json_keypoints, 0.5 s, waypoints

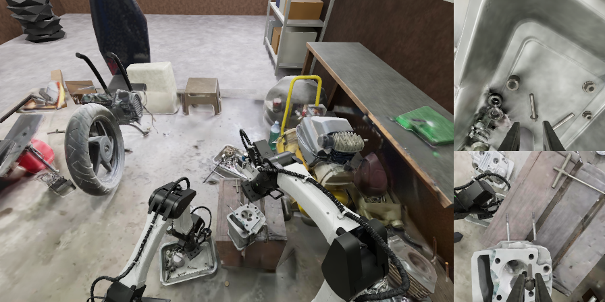R 332 -70 488, 22 26 -94, 58 -81 -9, 10. L 276 164 59, 5 -6 -100, -70 -72 0, 21. Camera -84 -14 1118, 70 5 -71, 8 -100 1
{"right": {"points": [305.7, -100.3, 601.3, 323.0, -57.4, 489.6, 340.5, -81.8, 487.0]}, "left": {"points": [269.4, 170.7, 178.3, 261.2, 149.4, 58.7, 289.9, 178.8, 58.5]}}

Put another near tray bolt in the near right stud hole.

{"right": {"points": [306.5, -99.1, 589.5, 326.4, -57.9, 477.9, 341.2, -78.4, 475.8]}, "left": {"points": [268.0, 169.8, 152.9, 260.1, 148.2, 33.3, 289.2, 177.7, 33.2]}}
